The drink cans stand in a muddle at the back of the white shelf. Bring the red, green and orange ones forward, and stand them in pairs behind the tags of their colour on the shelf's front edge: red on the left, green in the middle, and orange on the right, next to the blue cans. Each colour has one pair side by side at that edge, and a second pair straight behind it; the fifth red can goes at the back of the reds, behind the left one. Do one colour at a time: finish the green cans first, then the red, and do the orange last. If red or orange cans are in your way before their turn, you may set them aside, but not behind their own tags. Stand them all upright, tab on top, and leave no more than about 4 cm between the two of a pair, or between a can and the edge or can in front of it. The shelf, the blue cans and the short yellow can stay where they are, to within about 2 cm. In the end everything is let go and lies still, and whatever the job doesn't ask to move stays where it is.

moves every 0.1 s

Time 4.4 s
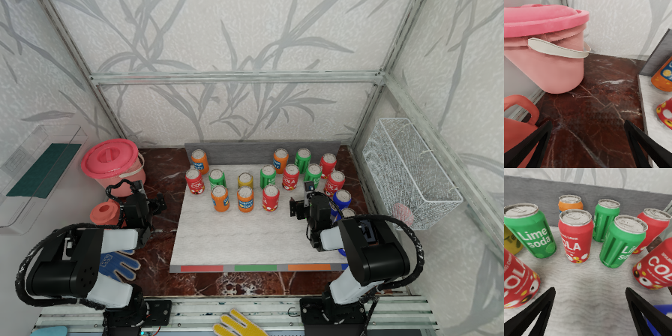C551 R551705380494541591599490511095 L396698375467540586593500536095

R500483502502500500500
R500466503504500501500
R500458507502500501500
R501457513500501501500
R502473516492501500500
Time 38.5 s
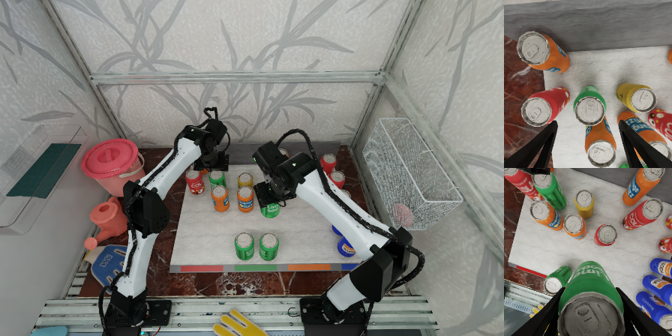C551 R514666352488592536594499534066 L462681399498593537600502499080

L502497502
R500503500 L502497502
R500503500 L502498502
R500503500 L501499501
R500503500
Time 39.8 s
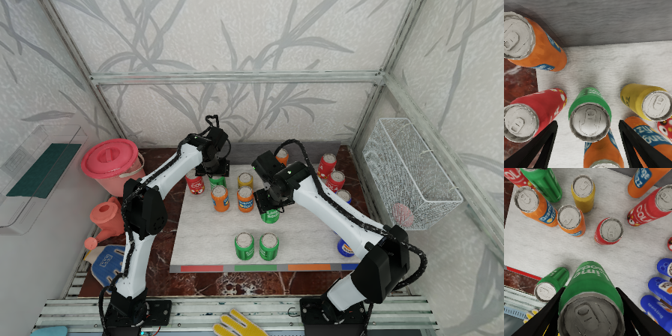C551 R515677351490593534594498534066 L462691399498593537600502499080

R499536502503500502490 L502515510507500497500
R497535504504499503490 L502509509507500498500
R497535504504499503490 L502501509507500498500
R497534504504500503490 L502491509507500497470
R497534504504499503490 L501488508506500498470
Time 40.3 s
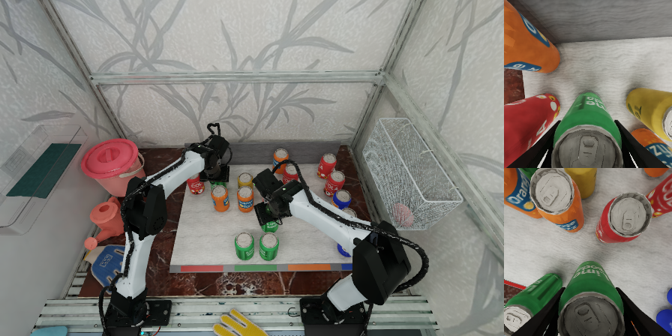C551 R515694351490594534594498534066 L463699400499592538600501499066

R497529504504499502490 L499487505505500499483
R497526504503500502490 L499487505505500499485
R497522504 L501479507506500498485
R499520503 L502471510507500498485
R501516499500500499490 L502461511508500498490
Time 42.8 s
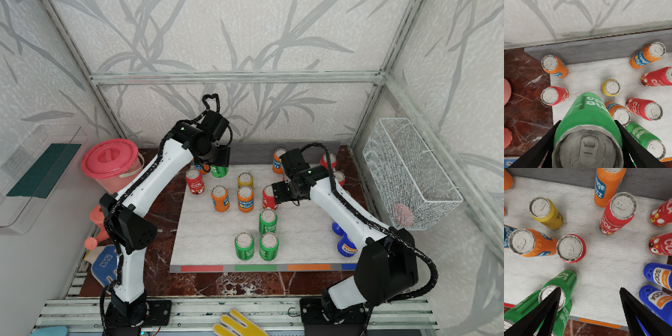C551 R533682366493589545598498518080 L469658388504585553600501491065

R537502512497504499500 L515485475499508499490
R536503513497504499500 L516482474500508498490
R536506513496505499500 L516482473500508498490
R535507515496505499500 L516482473500508498490
R534506516497505500500 L516482472500508498490
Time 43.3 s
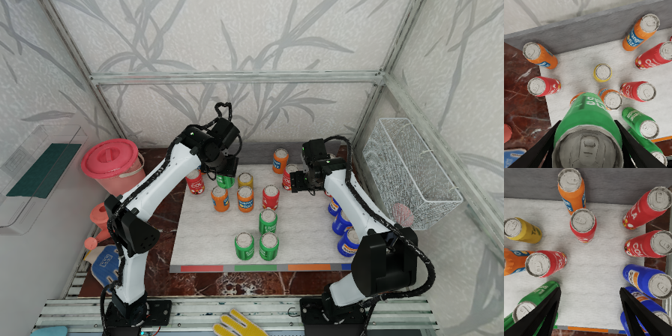C551 R549679375499588548600498506080 L476660379507589545598502481065

R535506516497505500500 L515481471500508498490
R534506516497505500500 L514479471500508497490
R534506516497505500500 L513477471501508497490
R534506516497504501500 L513475471502508496490
R534506516498505501500 L512475471503508496490
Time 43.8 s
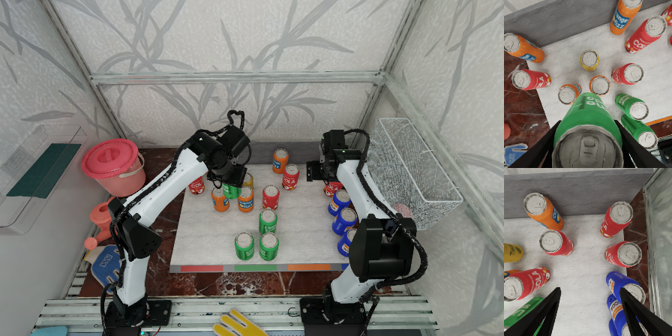C551 R564678384505587550600497495080 L483661369509591539596502471065

R534506517498505501500 L513477471503508496490
R533506517497505501500 L513480472502508497490
R533506517497505501500 L513479472502507496490
R531508515497505501500 L512479473502507496490
R521510507496503502500 L506479479503505496490
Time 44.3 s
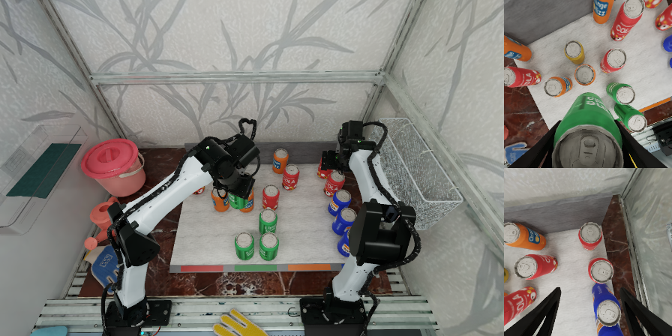C551 R579676393511585552599497484080 L489661359512592536592503462065

R516515505496502502500 L504480482503504495490
R514518505496501502500 L502482485503503495490
R514519506496502502500 L504483487504503495490
R513519505496502502500 L505483490504502494490
R507519502496501502500 L506485493505502494490
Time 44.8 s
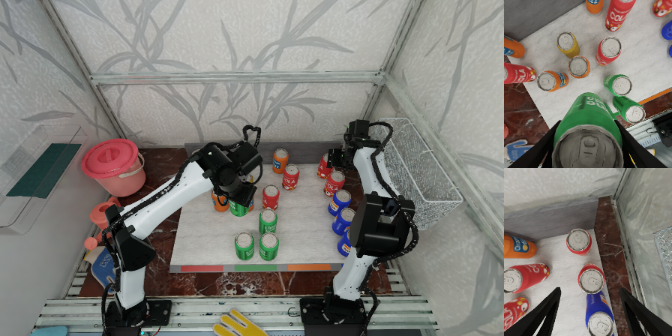C551 R586678397513585552598497480080 L490663354512593534591503458065

R503518499496500502500 L506486496505501494490
R501519498496499502500 L504486498504500494490
R501522496496499502500 L505486499504500495490
R501525495495499502500 L505486499504500495490
R500529493494499502500 L505489498504501495490
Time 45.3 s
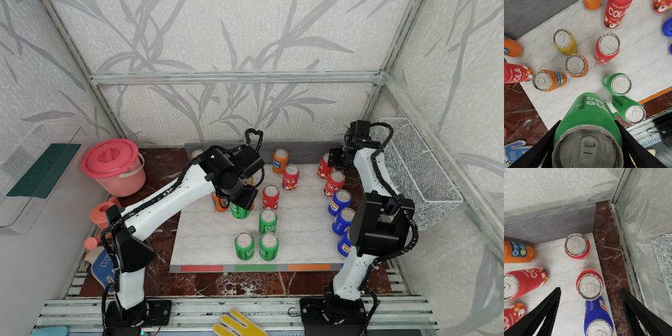C551 R587678399514583554598497479080 L491664353512594533590503458065

R499527492493499502500 L504490499504501496490
R498525492493499502500 L503487499504501495490
R498523492493499502500 L503482500505500494490
R498523491493499502500 L503481501505500494490
R498523490492499502500 L502480500504500495490
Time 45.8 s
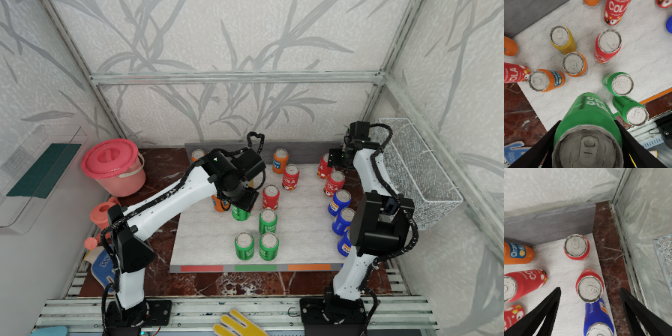C551 R587680399514583555598497479080 L491667352511594532590504457065

R498524490492499502500 L502479500504500495490
R498521491493499502500 L502480500504500495490
R499514492495499502500 L502481500504500495490
R499506494497500502500 L501486501503500496490
R500501497 L502493502
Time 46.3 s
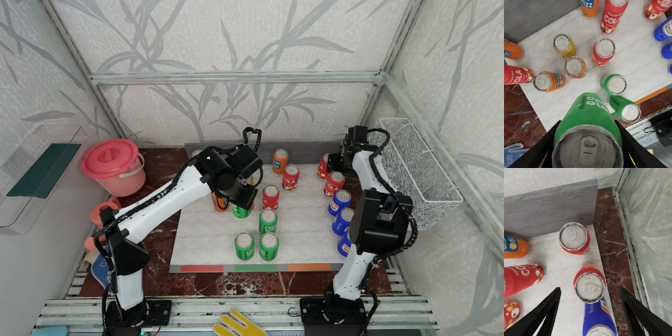C551 R587685397512586549598498480080 L491661352516592536590501457065

L502500502
L502504502
L501505502
L501505501
R500498501 L501505501
L501505501
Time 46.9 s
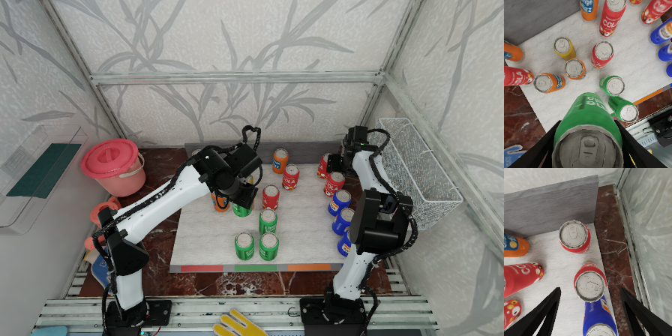C551 R586686397511587549598498480080 L491660352517592536590500457065

L500505501
L500505500
R500498501 L500505500
L500505500
L499510500500496500490
L499515499500491499490
R500498501 L498527499500489499490
R500498501 L498530500502488499490
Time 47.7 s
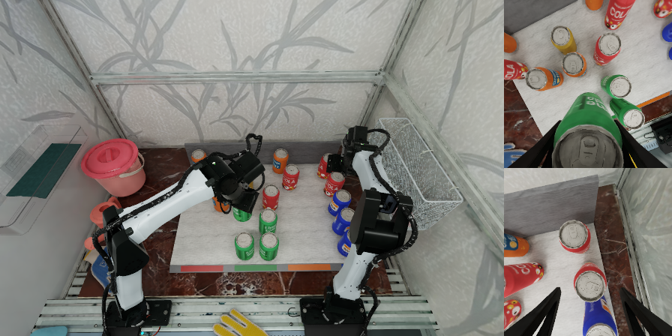C551 R586686397511587549598498480080 L491668352514593535592501462065

R500498501 L499531502503491498490
L499528504504493497490
R500498501 L501524505505495496490
R500498501 L501524506506497496490
L502525506506498496490
